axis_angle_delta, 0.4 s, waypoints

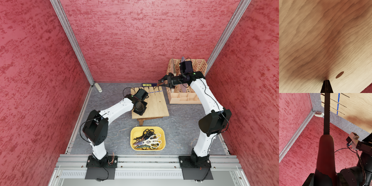R 423 -82 328, 25 83 -49, -84 -7 -54, 29. L 323 28 134, 27 -32 -91, 77 -49 40, 0. Camera -121 62 885, 63 0 -77, 0 -100 0

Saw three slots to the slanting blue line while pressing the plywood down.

right position: -0.5 0.0 -2.0; rotation: 0.14 0.95 0.27 1.5; gripper: 0.0
left position: -0.2 0.2 -1.1; rotation: 0.50 0.85 0.14 1.6
